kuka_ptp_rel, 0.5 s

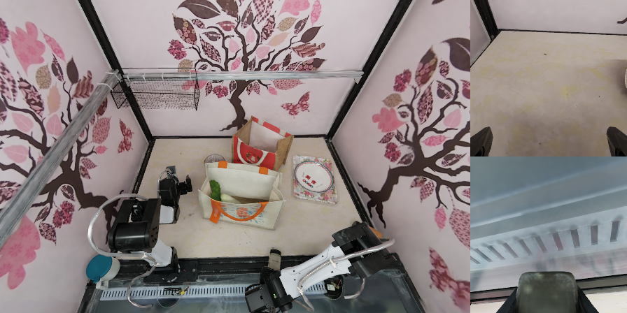R joints 108 98 50 -55 16 -53, -26 -85 28, 33 -10 -94, 28 96 0, 43. L joints 1 91 19 50 -4 -1, 382 330 96, 93 10 -36, 10 -99 -1, 96. Camera -131 68 878, 64 -2 -77, -3 -100 1

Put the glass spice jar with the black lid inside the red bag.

R: PTP_REL {A1 -5.92, A2 -11.97, A3 15.77, A4 -20.97, A5 -3.27, A6 8.48}
R: GRIP(37.2)
